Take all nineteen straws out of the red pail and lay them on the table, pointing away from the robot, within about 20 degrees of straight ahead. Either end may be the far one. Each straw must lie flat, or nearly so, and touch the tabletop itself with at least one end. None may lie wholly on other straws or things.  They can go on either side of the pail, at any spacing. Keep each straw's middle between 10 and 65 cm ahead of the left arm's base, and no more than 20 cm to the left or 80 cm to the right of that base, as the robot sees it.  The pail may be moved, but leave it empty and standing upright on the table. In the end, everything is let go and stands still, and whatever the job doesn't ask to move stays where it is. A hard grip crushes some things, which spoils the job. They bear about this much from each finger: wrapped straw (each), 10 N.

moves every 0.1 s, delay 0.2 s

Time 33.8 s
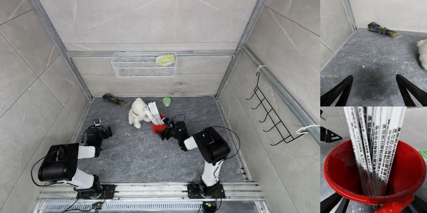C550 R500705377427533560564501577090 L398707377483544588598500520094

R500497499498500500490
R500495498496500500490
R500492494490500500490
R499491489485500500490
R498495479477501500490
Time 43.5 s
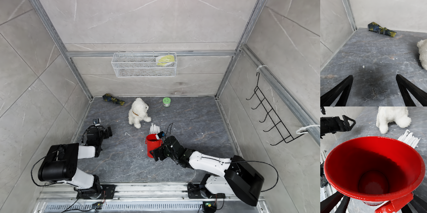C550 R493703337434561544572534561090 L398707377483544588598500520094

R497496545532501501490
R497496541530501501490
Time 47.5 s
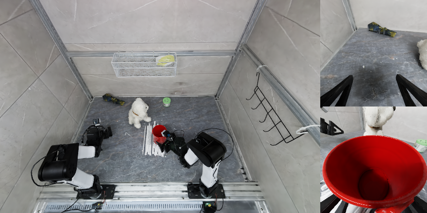C550 R501712360435532569573499569090 L398707377483544588598500520094

R518513487491499494490
R512501490493498497490
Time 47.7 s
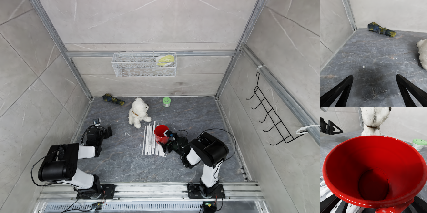C550 R506711360436532569573498569090 L398707377483544588598500520094

R507489492496498500490
R503479496499498503490
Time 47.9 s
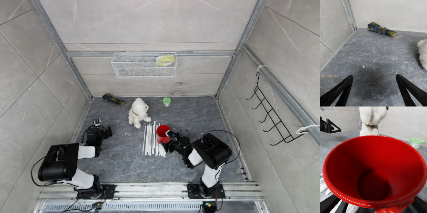C550 R509711359437534569573498568090 L398707377483544588598500520094

R501480497500498504490
R500485498499499504490
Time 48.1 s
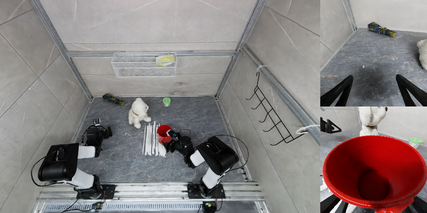C550 R510708359437535569573498568090 L398707377483544588598500520094

R500495498498499502490
R500499499497499502490
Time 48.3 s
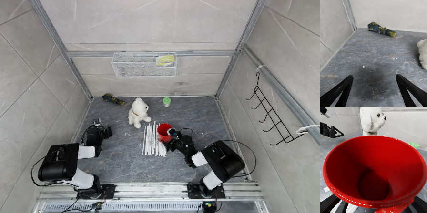C550 R510704358436532569573498569090 L398707377483544588598500520094

R499498500498499502490
R499496500
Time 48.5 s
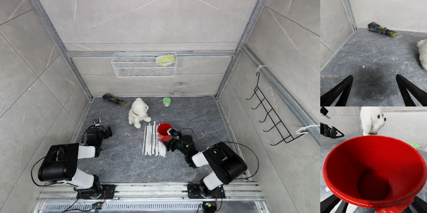C550 R510704358435533569573498569090 L398707377483544588598500520094

R499495501
R499494501
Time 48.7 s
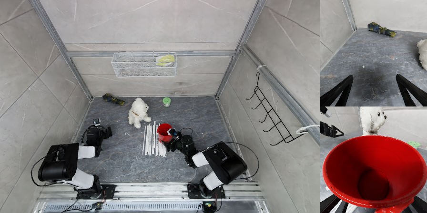C550 R511705358436534569573499569090 L398707377483544588598500520094

R499494501500500503490
R499494501
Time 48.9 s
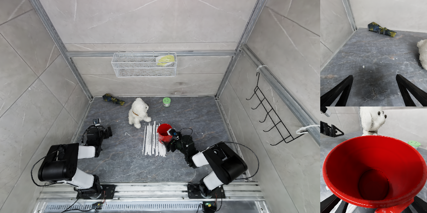C550 R511705358436534568573499569090 L398707377483544588598500520094

R498494501
R499494501
R499494501
R499494502
R499494502
R499494502
R499494502
R499494502
R499494502
R499494502
R499494502
R499494502
R499494501
R498494501
R498494501
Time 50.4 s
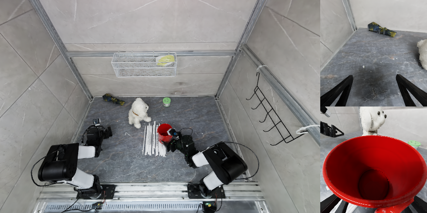C550 R511705358435534568573499569090 L398707377483544588598500520094

R499495501
R499495502
R505495504
R510495506
R522495511
R530496514
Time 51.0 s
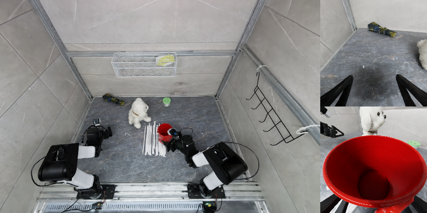C550 R511705358436534569573500568090 L398707377483544588598500520094

R522496509501497501490
R520496509501495501490
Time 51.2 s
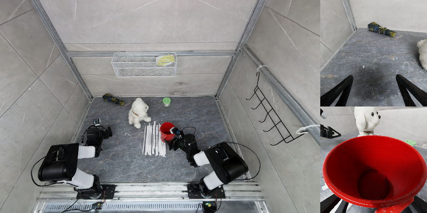C550 R514705360437534570574501567090 L398707377483544588598500520094

R521495510501493501490
R528495514502493501490
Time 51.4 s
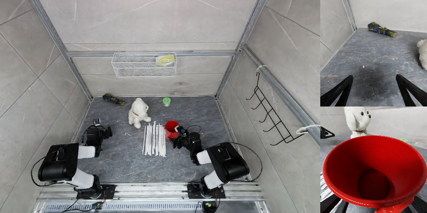C550 R522705363439534572577501564090 L398707377483544588598500520094

R533498516501494501490
R530504513500493501490
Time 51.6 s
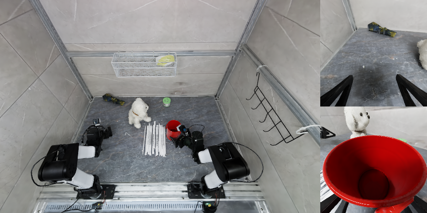C550 R527704366438533572576501565090 L398707377483544588598500520094

R525507509498492501490
R522511507498492500490
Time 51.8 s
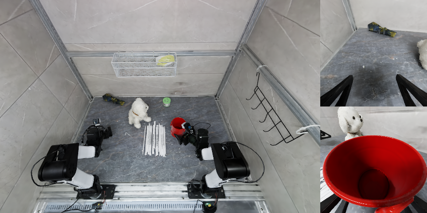C550 R532703369439532573577500564089 L398707377483544588598500520094

R519514506498492500490
R513523503497493500490
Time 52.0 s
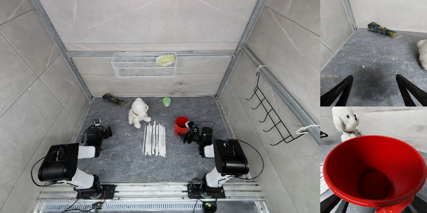C550 R540704372439532573577500564089 L398707377483544588598500520094

R506529499496494500490
R499521496497494500490
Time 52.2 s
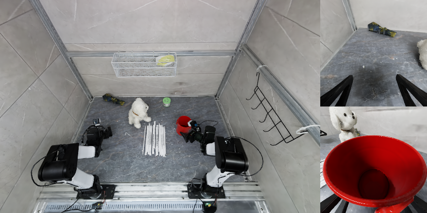C550 R544706374438533572576500565089 L398707377483544588598500520094

R497516497500495500490
R497512499501496500490
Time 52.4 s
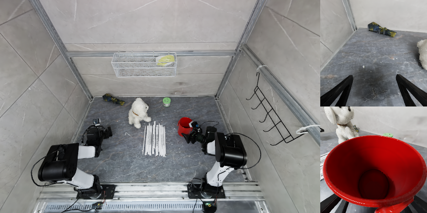C550 R546711374438536570575502566089 L398707377483544588598500520094

R497516498500497500490
R498518497498497500490
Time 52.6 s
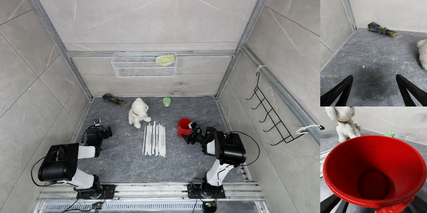C550 R546712373437536569575502567089 L398707377483544588598500520094

R499520496496498500490
R500520495494499500490
